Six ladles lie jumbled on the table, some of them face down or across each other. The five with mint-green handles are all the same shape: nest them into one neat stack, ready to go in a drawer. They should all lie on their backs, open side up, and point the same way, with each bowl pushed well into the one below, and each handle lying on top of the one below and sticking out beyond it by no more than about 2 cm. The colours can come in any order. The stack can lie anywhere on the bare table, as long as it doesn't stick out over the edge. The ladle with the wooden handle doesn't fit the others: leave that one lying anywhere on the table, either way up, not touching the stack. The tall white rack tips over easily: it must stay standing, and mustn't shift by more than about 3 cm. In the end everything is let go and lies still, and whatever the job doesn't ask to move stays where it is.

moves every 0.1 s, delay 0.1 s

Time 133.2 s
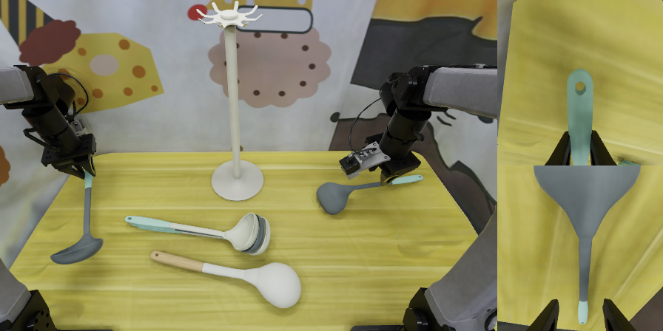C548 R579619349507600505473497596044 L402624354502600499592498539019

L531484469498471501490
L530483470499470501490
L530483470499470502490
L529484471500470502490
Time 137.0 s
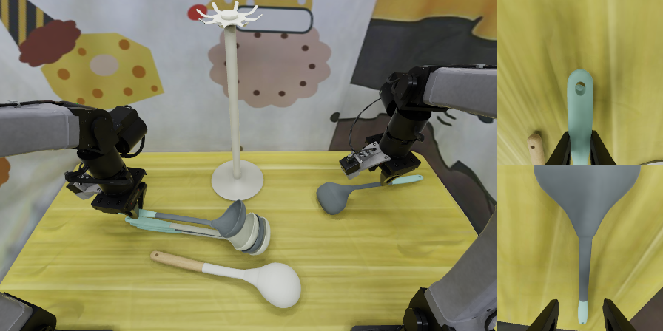C548 R579619349507600505473497596044 L437625327502600497516503599019

L498496498
L498497499
L498498499
L498498499
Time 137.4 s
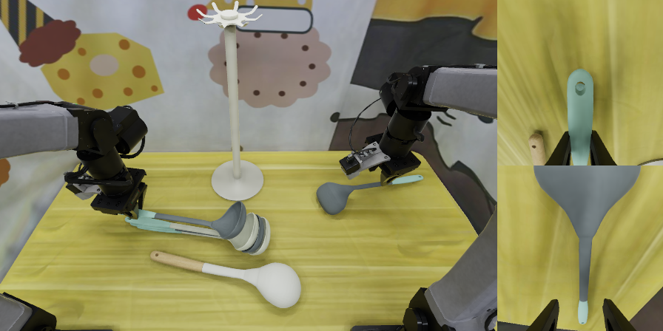C548 R579619349507600505473497596044 L437625327502600498516502599019

L498498499
L498498499
L498498499
L498498499
L498498498
L499498498
L499499498
L499500498
L499500498
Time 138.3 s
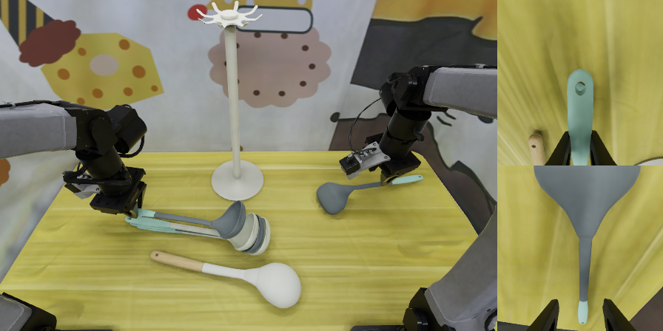C548 R579619349507600505473497596044 L436624327501600499516501599019

R500504501 L499500498
R500508501 L499500498
R501516503 L501503497500501501490
R502521505 L503505497
R502520508 L503506497
R502521509 L505506500502500500490
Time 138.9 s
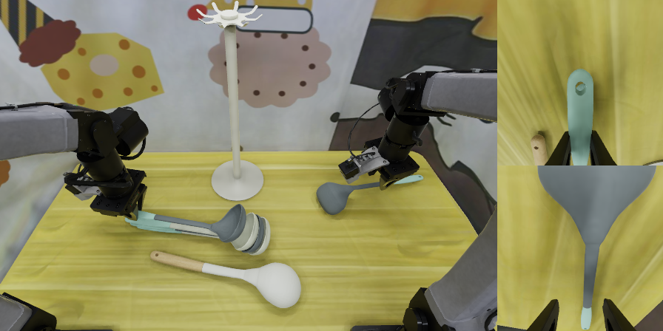C548 R579622347507600503473499596044 L437625325500600498517502598019

R502519510 L506506502503499499490
R502518510 L507506504504500499490
R502517509 L507504506505500499490
R502515508 L506503508505499499490
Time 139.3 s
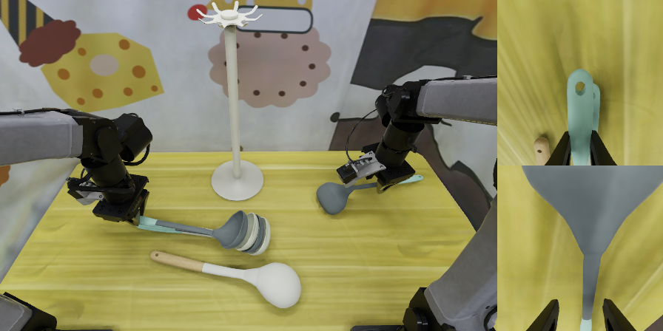C548 R579627348507600503473499596044 L438627324499600497518503598019

R502515508 L507503507504499499490
R502515508 L507503507504499499490
R502515507 L507503506503500499490
R501513506 L505503506503500499490
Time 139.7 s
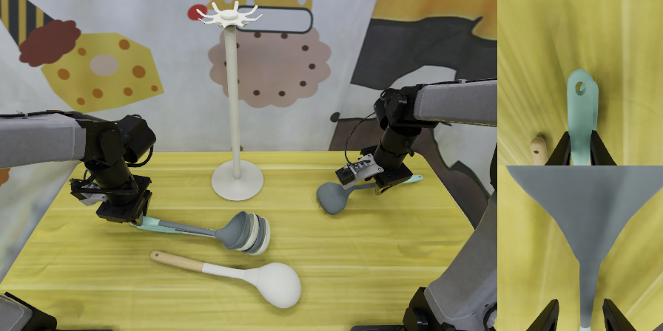C548 R579629349507600504473498596044 L439627324499600498518502598019

R501510506 L504502506503499499490
R501508506 L504502506503499499490
R501507505 L503502506
R501507505 L503502506
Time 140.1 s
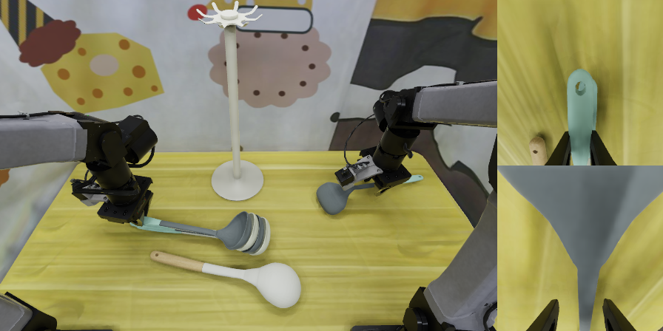C548 R579630349507600504473498596044 L439627324499600499517501598019

R501507505 L503502506
R501507504 L503502506
R501507505 L503502506
R501508504 L503502505
R501507505 L502502505
R501507505 L502502503
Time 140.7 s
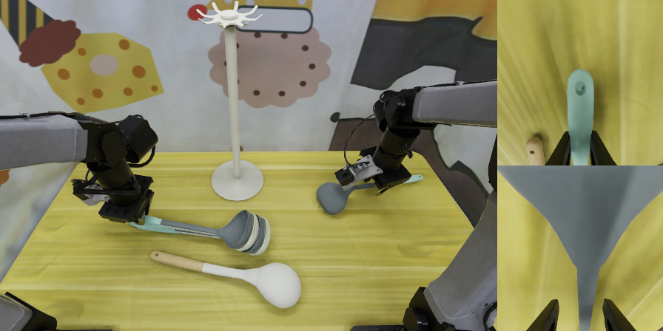C548 R579630349507600504473498596044 L440628325500600500517500599019

R501507504 L501501502
R501507504 L501501502
R501507504 L501501502
R501507504 L501501502
R501507504 L501501502
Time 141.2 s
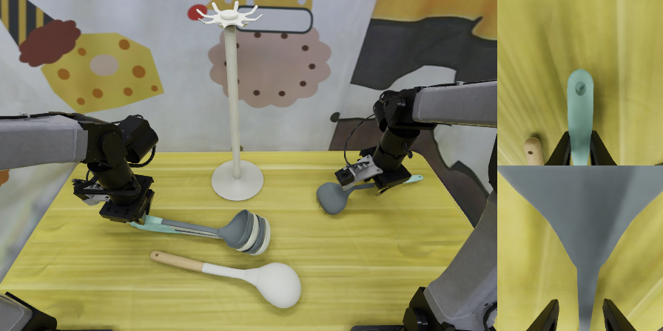C548 R579630349507600504473498596044 L440628325500600501517499599019

R501507504 L501501502
R501504503 L501501502
R500502502
hold
